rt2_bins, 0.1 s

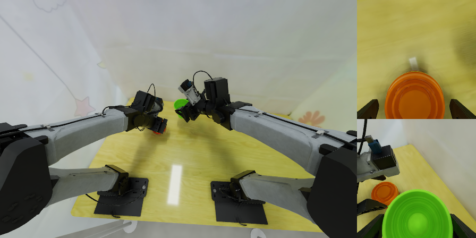R 314 -9 161, 50 70 -51, 81 -58 0, 80. L 283 121 59, 46 -18 -87, -36 -93 0, 88. Camera -45 -15 575, 57 5 -82, 5 -100 -3

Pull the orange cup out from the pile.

0 128 128 128 128 128 128 46 128 128 129 128 127 128 35
